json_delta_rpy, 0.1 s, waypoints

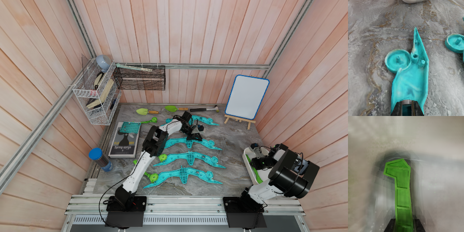R 223 -439 17, 30 14 -94, 25 -97 -6, 17. L 388 -126 36, -29 -82 -49, -94 33 2, 10. Camera -128 67 886, 65 -1 -76, 0 -100 1

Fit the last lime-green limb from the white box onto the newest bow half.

{"right": {"position": {"x": -3.0, "y": 1.8, "z": -1.9}, "rotation": {"roll": 0.1, "pitch": 0.9, "yaw": -0.1}, "grip": 0.00}, "left": {"position": {"x": -0.3, "y": 0.2, "z": 0.0}, "rotation": {"roll": 0.0, "pitch": -0.4, "yaw": 0.6}, "grip": 0.24}}
